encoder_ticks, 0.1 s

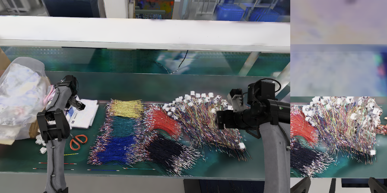R joints -13 76 98 -84 -5 -11, 276 -355 303, 46 -1 -89, -1 -100 1, 92. L joints 11 152 145 -65 -32 111, 543 506 54, 15 58 -80, -99 13 -9, 39. Camera -70 -17 820, 68 0 -74, 2 -100 2
1904,2918,3167,1092,1995,1925,92,2173,3780,3693,1312,1681,3308,39

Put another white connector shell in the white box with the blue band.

1904,2918,3167,1092,1995,1925,92,2150,3732,3625,1357,1595,3311,40
